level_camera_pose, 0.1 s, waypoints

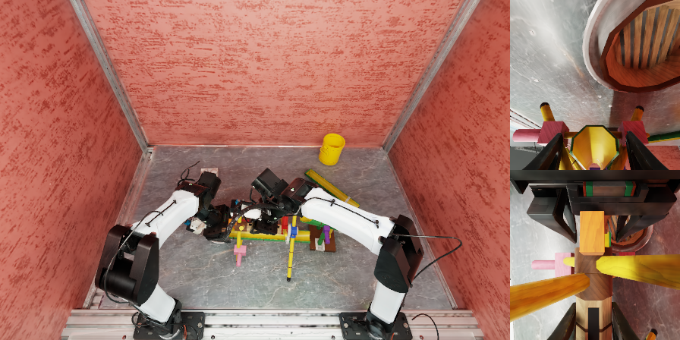R 4 727 364, -47 88 3, 8 1 100, 28. L -81 785 373, 45 89 -5, 9 2 100, 60. Camera 883, 1 77 63, 100 -1 0
R501682341453588503508501600028 L480696343545589495509502600060

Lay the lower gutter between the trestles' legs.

R501682341453588503509501600000 L476689343546589495508502600061
